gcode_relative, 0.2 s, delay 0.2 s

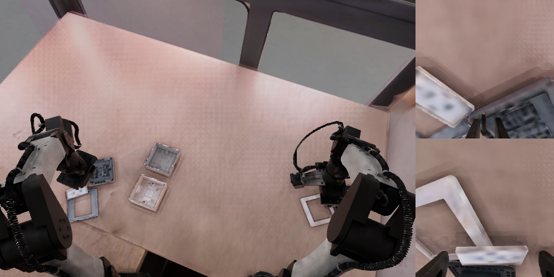R 272 -382 20, -14 -14 -98, 99 -9 -13, 88. L 288 346 31, -1 1 -100, 94 -35 -1, 14. Camera 21 -5 839, 46 -1 -89, 2 -100 2

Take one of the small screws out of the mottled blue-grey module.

T1 G91 G1 X0.0 Y0.0 Z0.0 A0.0 B0.0 C0.0 S88.7
T2 G91 G1 X0.3 Y-0.1 Z0.1 A0.1 B0.0 C-0.3 S0.0
